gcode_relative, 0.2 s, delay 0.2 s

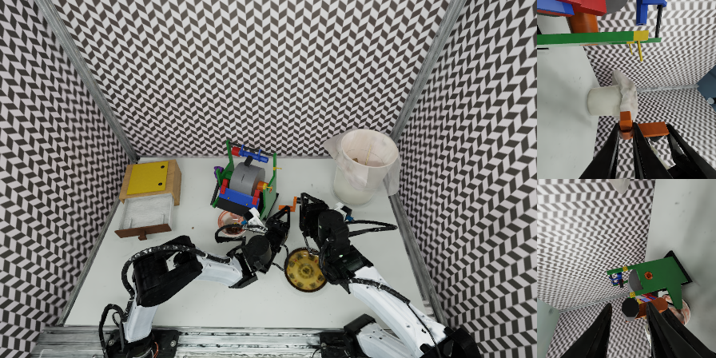R 338 -161 237, 93 29 -24, -26 3 -96, 44. L 339 -112 183, 90 -43 7, -8 -1 100, 18. Camera -103 -68 887, 63 2 -78, 1 -100 -1

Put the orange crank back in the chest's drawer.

T1 G91 G1 X-5.9 Y13.6 Z-7.0 A-5.5 B-0.2 C3.8 S36.4
T2 G91 G1 X-2.7 Y26.3 Z-4.2 A0.1 B4.3 C0.7 S0.0
